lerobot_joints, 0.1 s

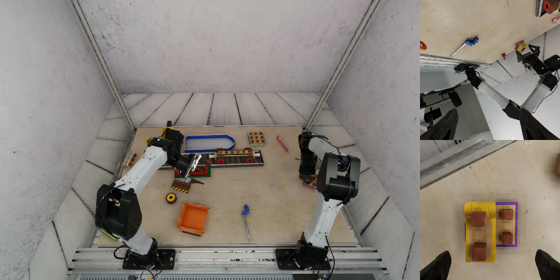R joints -11 119 90 -65 21 103, 356 -436 56, -14 -34 -93, -92 39 0, 91. L joints -16 93 79 -66 56 -74, 265 79 223, -13 -83 -55, 82 -40 41, 72. Camera -125 54 880, 66 1 -75, 0 -100 -1
{"right_j1.pos": -10.7, "right_j2.pos": 119.4, "right_j3.pos": 90.2, "right_j4.pos": -65.1, "right_j5.pos": 21.1, "right_j6.pos": 102.6, "right_grip.pos": 99, "left_j1.pos": -16.1, "left_j2.pos": 92.9, "left_j3.pos": 79.5, "left_j4.pos": -65.7, "left_j5.pos": 56.3, "left_j6.pos": -73.7, "left_grip.pos": 78}

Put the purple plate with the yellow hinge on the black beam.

{"right_j1.pos": -11.0, "right_j2.pos": 119.7, "right_j3.pos": 90.1, "right_j4.pos": -66.2, "right_j5.pos": 25.3, "right_j6.pos": 103.2, "right_grip.pos": 99, "left_j1.pos": -16.1, "left_j2.pos": 92.9, "left_j3.pos": 79.5, "left_j4.pos": -65.7, "left_j5.pos": 56.3, "left_j6.pos": -73.7, "left_grip.pos": 78}
